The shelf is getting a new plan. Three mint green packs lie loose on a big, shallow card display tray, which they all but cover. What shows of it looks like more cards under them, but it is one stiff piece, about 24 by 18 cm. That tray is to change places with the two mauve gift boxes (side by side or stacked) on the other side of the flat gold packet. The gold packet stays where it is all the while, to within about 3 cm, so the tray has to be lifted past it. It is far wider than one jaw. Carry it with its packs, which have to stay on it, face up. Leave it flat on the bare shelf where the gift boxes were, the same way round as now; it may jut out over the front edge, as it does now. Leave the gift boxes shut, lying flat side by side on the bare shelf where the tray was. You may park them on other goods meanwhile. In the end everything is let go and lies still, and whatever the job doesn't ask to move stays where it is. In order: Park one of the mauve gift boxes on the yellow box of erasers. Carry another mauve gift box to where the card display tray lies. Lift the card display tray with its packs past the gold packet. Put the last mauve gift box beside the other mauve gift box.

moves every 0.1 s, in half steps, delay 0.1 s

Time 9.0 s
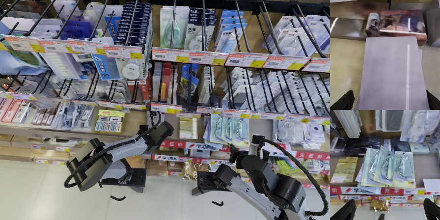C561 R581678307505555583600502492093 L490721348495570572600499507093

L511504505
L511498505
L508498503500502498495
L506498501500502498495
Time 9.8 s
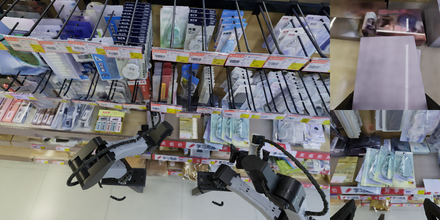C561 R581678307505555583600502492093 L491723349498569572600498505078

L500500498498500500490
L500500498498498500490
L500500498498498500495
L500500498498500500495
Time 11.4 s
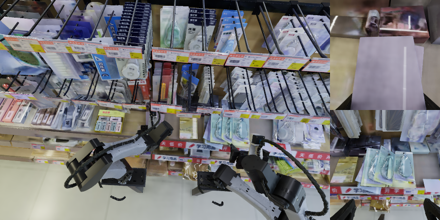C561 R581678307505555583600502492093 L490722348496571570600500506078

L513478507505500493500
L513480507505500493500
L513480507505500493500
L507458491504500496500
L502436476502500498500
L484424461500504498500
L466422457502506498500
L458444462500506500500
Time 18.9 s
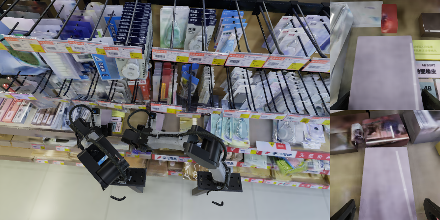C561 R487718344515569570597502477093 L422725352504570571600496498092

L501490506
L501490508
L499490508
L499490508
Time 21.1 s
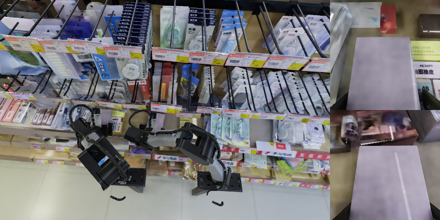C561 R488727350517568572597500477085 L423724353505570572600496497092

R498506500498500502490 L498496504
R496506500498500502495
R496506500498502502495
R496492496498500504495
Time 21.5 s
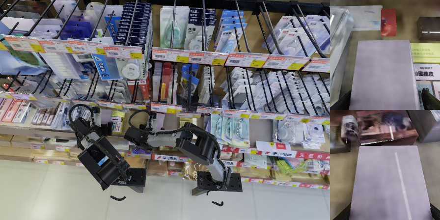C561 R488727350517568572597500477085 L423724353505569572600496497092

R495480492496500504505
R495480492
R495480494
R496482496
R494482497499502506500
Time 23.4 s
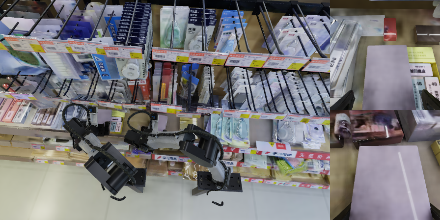C561 R492721344521569570597494477085 L421715350504567574600497497092

R546434461501512510500 L533486450489508487500
R561454462501512506500 L546492453487508487495
R566462461501512506500 L558494456485510487495
R578460454501512506500 L566488453483510488500
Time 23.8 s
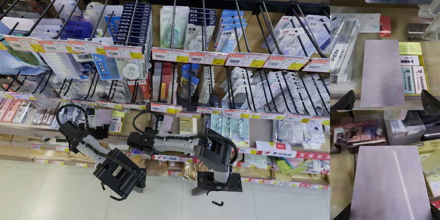C561 R501712338523569569596496472085 L425710343509570571600492495088

R555460466503508510500 L551490463487508491500
R555462468503508510500 L561498470485508489495
R563468468503510508500 L576506474481510488495
R581468462503512506500 L590506475479510486500
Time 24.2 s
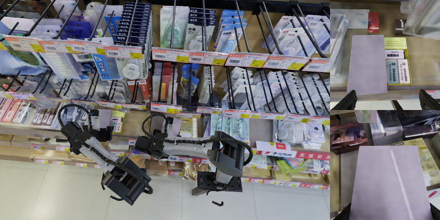C561 R509709334525569568595497469085 L432708340514572568599489491085

R561470470503510508500 L564510474481504490500
R563472472503510508500 L560512472479498488495
R569476471503510506500 L563516472479496486495
R587476465500510504500 L577514470478498484500
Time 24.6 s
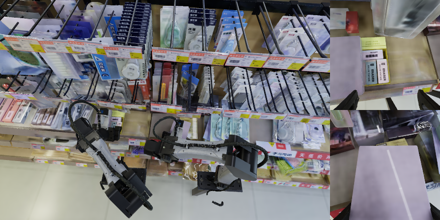C561 R521706329527569567593498464085 L445706340523574563597483484079

R568478473500508504500 L557516470481494488500
R570478473500510504500 L549524469479490488495
R574484473500510502500 L549526469479490486495
R591484469500510502500 L557526470480492486500
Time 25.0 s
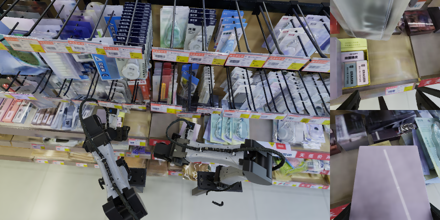C561 R531703325530568567592499461085 L455705338529575560596477482074

R574484473500508502500 L539524472483490490500
R574484477500508500500 L534522475483488492500
R578488476500510498500 L534522477483488492500
R594488475500512498500 L542524478483490490500
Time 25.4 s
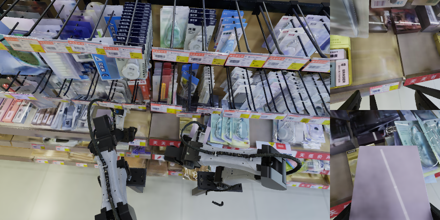C561 R542701322531568566591499458085 L464704336535574557594471481074

R576488480500510500500 L526522481485488493500
R579486484500512500500 L523520488487486493495
R585488485500514498500 L525516491491486493495
R597488484502514496500 L535516492491488491494
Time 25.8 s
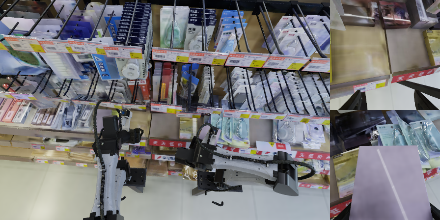C561 R553700320534568565588501453085 L472705333540575552591463482070

R603488484500516496500 L542514494493488489493
R605490485497518492500 L542514498493484489495
R595492488497518490500 L536512500495482488500
R587490485495520490500 L545510504495480486500
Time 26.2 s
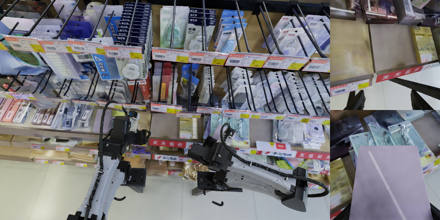C561 R569698318540569561581505442085 L483706331548574548587455481064

R581488484493522493500 L553508509494478484500
R557490488495514494500 L539508510497480488500
R543486490498512496500 L542510514497476486495
R533484493498510500500 L546508518498474484495
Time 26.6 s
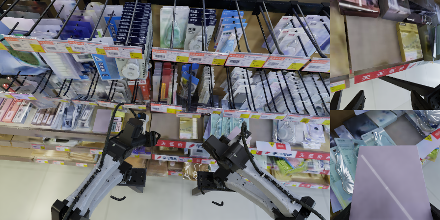C561 R581697316550569553573499431085 L492706329554571545583447485062

R532484495502514504500 L550508513498478484494
R528478497505514508500 L556506513498478482491
R520474502507510507500 L558504514500476480493
R521468506509514509500 L569506511502476480500
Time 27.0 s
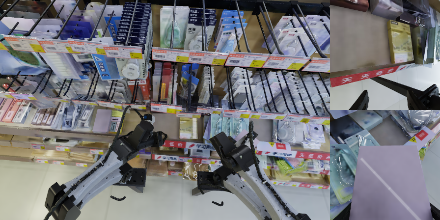C561 R588697313558569544564495423085 L502707328558569543579440489052

R521462508511514509500 L573506509502478478495
R521460512513512509500 L573504511502476476495
R522458516515512507500 L572500513503476474500
R524456518517512506500 L573502509503478474495
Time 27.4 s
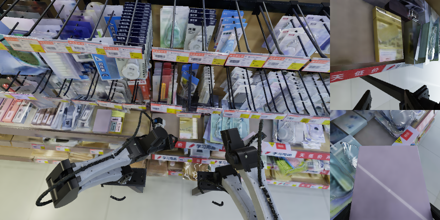C561 R594694311563570534553493415085 L516710324563567540574434494047

R528452521519512504500 L577498508505480471495
R527452525519510504500 L565498510505480473500
R533450529520510502500 L565498510505480471500
R541446532520510502500 L569498509507482469500
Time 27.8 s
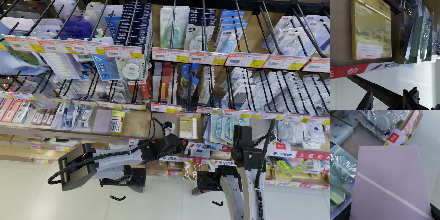C561 R600690309566571524540493409085 L530713321569560540567425498042

R537450532522508500500 L553498511507484473500
R550444539524508498500 L555498511507484471495
R563440544526506495500 L561492510507484469495
R558442540525506493500 L549496509506486475495
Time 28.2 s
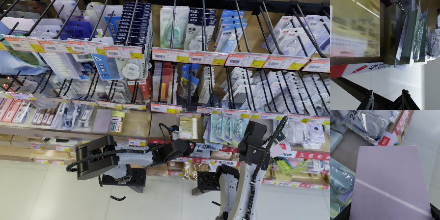C561 R608688307567573514528493404085 L541716319574554541559419500038

R567444548525500491500 L547490509505488473494
R574448555525496489500 L552476515507488469495
R592446551525502489500 L560482512507488469500
R600448552525492487500 L559488508507490469500
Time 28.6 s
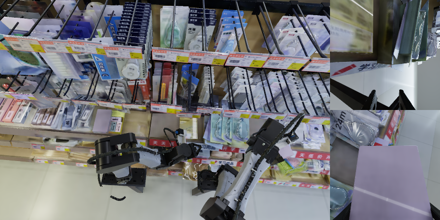C561 R619687308565575507520492402085 L548720318578548540552414502032

R603448550527482485500 L559488508507490467500
R599448546528476483500 L553484509507490467500
R585450542528458479500 L559494508507490467495
R572454537528444475500 L563504506507490465495
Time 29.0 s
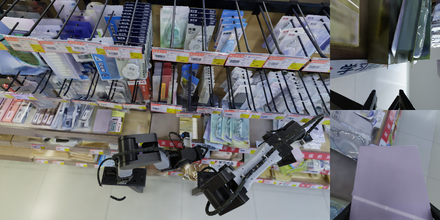C561 R631690307561579509521495402085 L558723316583539540542409502030

R559464526525436473500 L561512504507490467493
R547480523521428474500 L551510503505490469495
R544498516520434474500 L529488509506490475500
R546500514518442474500 L514474515506490479500
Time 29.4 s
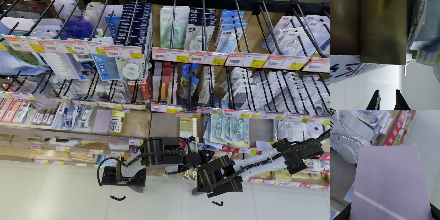C561 R637694302557578525539500408085 L567730314587531539533405502023

R548494513517450472500 L500474518505490487500
R541474524517460470500 L494484517505490493500
R541468528515472470500 L492494517504490498500
R541470530513482471500 L492496517504490498500
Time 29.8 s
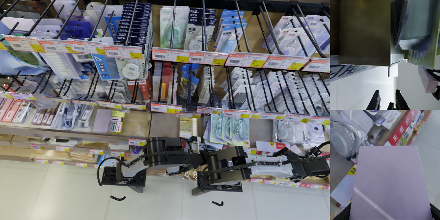C561 R640699298554577534550502414085 L568727314588526539528404501023

R543478526514488475500 L490496517504490500500
R542480522514492479500 L491498515504490500500
R540474520514492479500 L489500515504490500500
R540470520514494479500 L489498515504490500500
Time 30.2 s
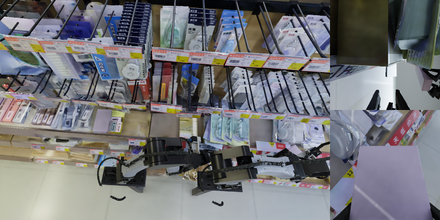C561 R643703299554577534551502414085 L568727314588525539527404501023

R536470520514494479500 L490500517504490500500
R536472520514494479500 L490500517504488500500
R534474519512496481500 L490500517504490500500
R532470519512496481500 L490500517504490502500
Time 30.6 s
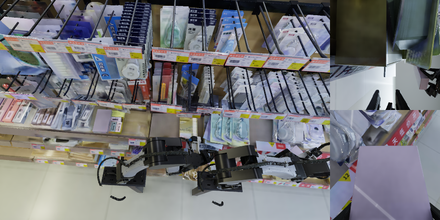C561 R645705299554577534551502414085 L568726314588525539527404501023

R530464517512496481500 L489502515504490502500
R526462518512496481500 L489502515504490502500
R524462518512496481500 L489502515504490502500
R524462518512496481500 L489502515504490502500
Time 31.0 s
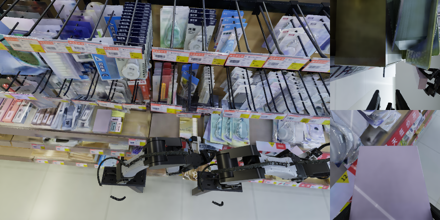C561 R646705299555576534551502414085 L568726314588525539526404501023

R524462518512496481500 L489502515504490502500
R524462518512496481500 L489502515504490502500
R524462518512496481500 L489502515504490502500
R522464516512496483500 L491502513504492502500
R518466516513494485500 L493502509502494502500
R516468517511494485500 L495504507
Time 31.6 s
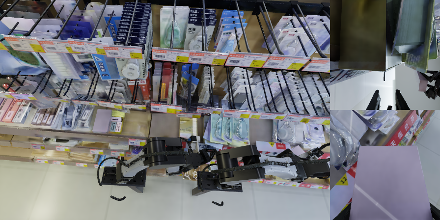C561 R647704299556575534551502414085 L568726316587524543526404501023

R516468517511494485500 L494504505
R516468517511494485500 L496504502
R516468517511494485500 L496504502
R516468517511494485500 L496504502
R516468517511494485500 L496504502
R516468517511494485500 L496504502
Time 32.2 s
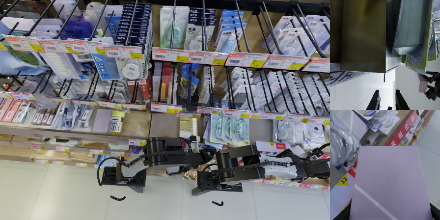C561 R647704299556575535551502414085 L567726316587524543526404501023

R514472515509496487500 L496504502
R511476509507498489500 L496504500
R507484505505498491500 L496504500
R504488504503498494500 L496504500
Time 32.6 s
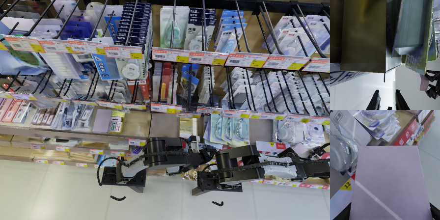C561 R648701301559571539553503415085 L567726316587524543526404501023

R502492502 L496504500
R500492502 L496504500
R500492500 L496504500
R500492500 L496504498
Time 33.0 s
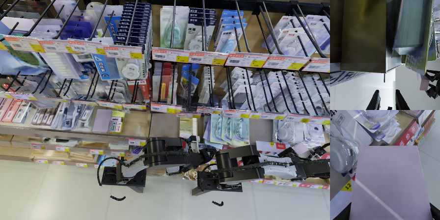C561 R649701301559570539553503415085 L567726316587525543527404501023

R500494500 L498504498
R500494500
R500494500
R502494500
R502494500
R502494500
R500494500
R500494500 L505500512500498500500
R500494500 L512498519500496498500
R500494500 L518498522
R500496500 L520494524500496496500
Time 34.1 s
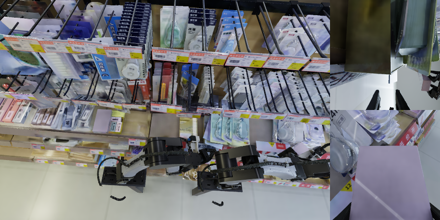C561 R649701301560570540553503415085 L567727317586525544527404501023

R500496500 L518496522
R500496500 L516498517500496498500
R500496502 L516500517
R500496500 L516500517498496498500
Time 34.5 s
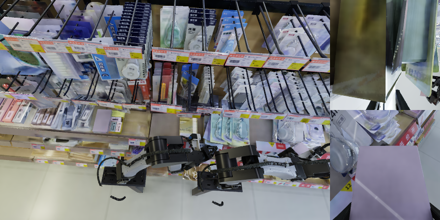C561 R649701301560570540553503415085 L570726320586523546525403501023

R500496500 L514500517
R500496500 L509500511
L507502507
L505502506
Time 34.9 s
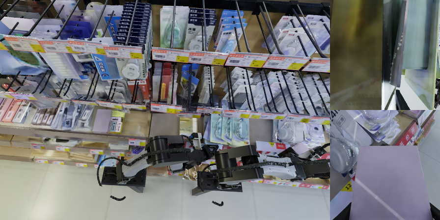C561 R649701301560570540553503415085 L571726321585522547524403501023

L505500506
L505500506
L505500506
L505500506
L505500506
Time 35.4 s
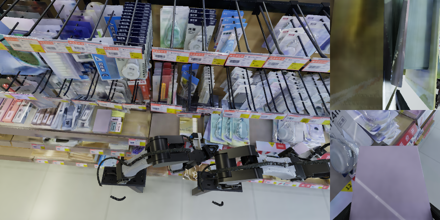C561 R649700301560569540553503415085 L571726321585522547525403501023

L504500504
L504500502
hold
hold
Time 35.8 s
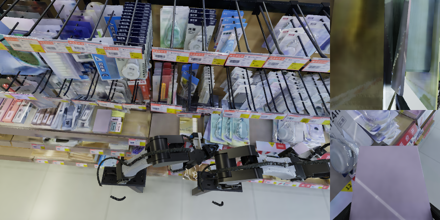C561 R649700301560569540553503415085 L571726322585523547525403502023

hold
L502498502498500498477
L502500500500500498477
L500506500498500502492
L488540497500502518500
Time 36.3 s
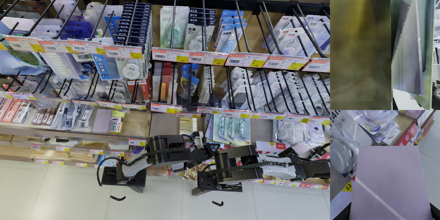C561 R649700301560569540553503415085 L573721322586515548516401502002

L488540497500502518500
L488540497500502518500
L490520497499502506499
L492500497497500494499
L493472495496500478499
L493444495494500464499
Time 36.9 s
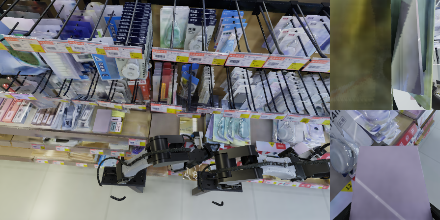C561 R649700301560569540553503415085 L573721322587515548515401503002

L496422480494502460499
L501404468494504456499
L501370454498514458499
L500338442504524457499
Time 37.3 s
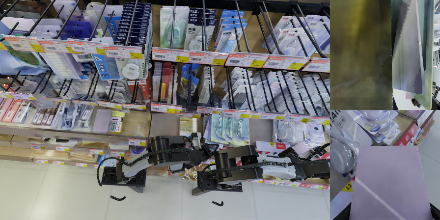C561 R649700301560569540553503415085 L571721320587513548510401508002

L503340451506522457499
L513352467508518455499
L493344471508526457499
L467328467508538461499
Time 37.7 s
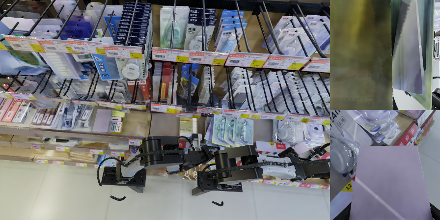C561 R649700301560569540553503415085 L570715315591513540510401509002

L471328467508536459499
L492336479509524453499
L484354485514524454499
L459368488516530460499
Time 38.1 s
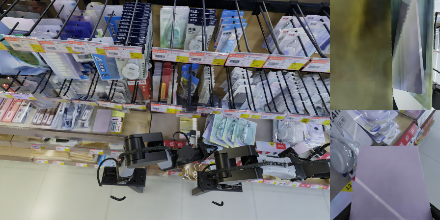C561 R649700301560569540553503415085 L565706314595512530509401510002

L447360493518532460499
L469354493520522454499
L467356489524526455499
L448368487526532459499
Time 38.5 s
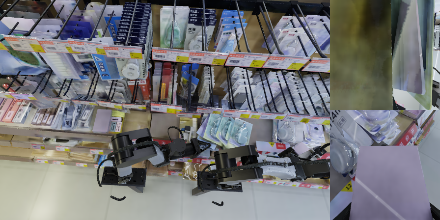C561 R649700301560569540553503415085 L556703316597512522510401511002

L450374483524532461499
L441378494526528461499
L441386490531532465499
L452394479531532465499
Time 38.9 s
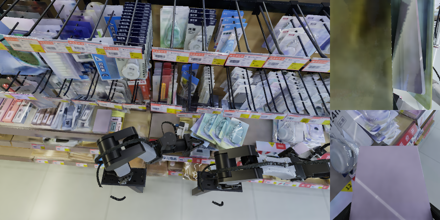C561 R649700301560569540553503415085 L547701319598512515510401512002

L448398479531534467499
L440402480533536469499
L425406475533538471499
L418412480535536470499
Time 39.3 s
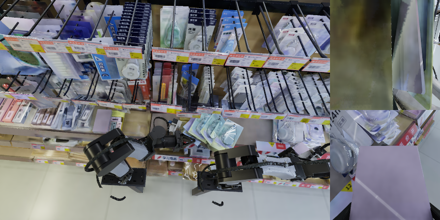C561 R649700301560569540553503415085 L534699322599511506510401513002

L421422472533540473499
L422434464532542477499
L422440468532538481499
L427442471534532480499
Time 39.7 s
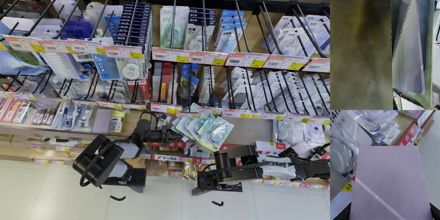C561 R649700301560569540553503415085 L522697324600508501507401514002

L451446471534528482499
L459454472533524487499
L463458476533522487499
L462458480533520489499
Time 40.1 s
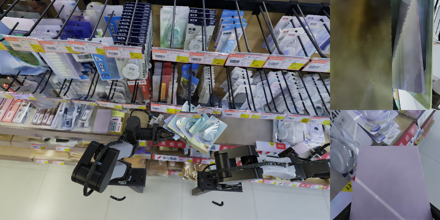C561 R649700301560569540553503415085 L512695325600504496504401514002

L468462485533514489499
L482472478531518491499
L493476473531520493499
L497480470531520493499
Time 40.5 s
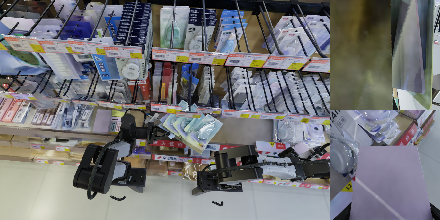C561 R649700301560569540553503415085 L508695326600503497503401513002

L500484476529516493499
L500486480529514493499
L500490482527512493499
L500486482529512493499
